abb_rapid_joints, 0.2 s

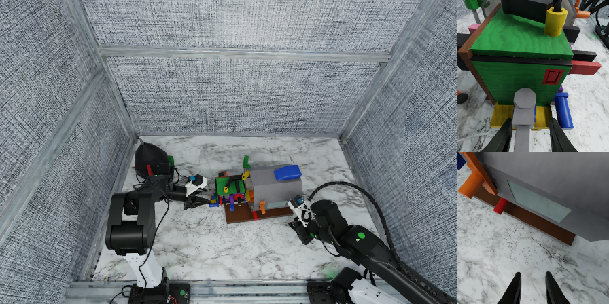R joints 35 48 36 -39 -1 0, 203 -162 134, 51 36 -78, 57 -82 -1, 26. L joints 2 104 58 -36 66 77, 320 155 104, 8 -91 -41, -99 -12 7, 40. Camera -92 98 900, 63 -3 -78, -1 -100 3
T_ROB_R: MoveAbsJ [34.6,47.8,35.8,-38.8,-1.0,-0.2], vmax, fine, tool0;
T_ROB_R: g_MoveTo 26.0;
T_ROB_L: MoveAbsJ [1.7,103.9,58.4,-36.4,65.6,76.5], vmax, fine, tool0;
T_ROB_L: g_MoveTo 39.7;

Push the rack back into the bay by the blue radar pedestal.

T_ROB_R: g_MoveTo 26.5;
T_ROB_L: MoveAbsJ [0.3,101.6,57.7,-31.6,64.5,73.5], vmax, fine, tool0;
T_ROB_L: g_MoveTo 40.4;
